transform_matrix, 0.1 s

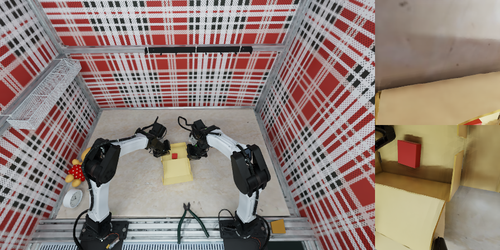R 308 -80 81, -4 43 -90, 15 -89 -43, 0. L 383 49 15, 18 -38 -91, 20 -89 41, 0. Camera -120 -68 875, 64 0 -77, -1 -100 -1
right matrix: 0.989 0.145 -0.035 0.308 0.147 -0.893 0.425 -0.080 0.030 -0.426 -0.904 0.081; gripper: 0.000
left matrix: 0.963 0.198 0.183 0.383 0.255 -0.890 -0.379 0.049 0.088 0.412 -0.907 0.015; gripper: 0.000

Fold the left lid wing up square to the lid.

right matrix: 0.991 0.124 -0.059 0.303 0.137 -0.921 0.364 -0.079 -0.009 -0.368 -0.930 0.079
left matrix: 0.965 0.212 0.152 0.377 0.254 -0.900 -0.355 0.053 0.062 0.381 -0.923 0.002
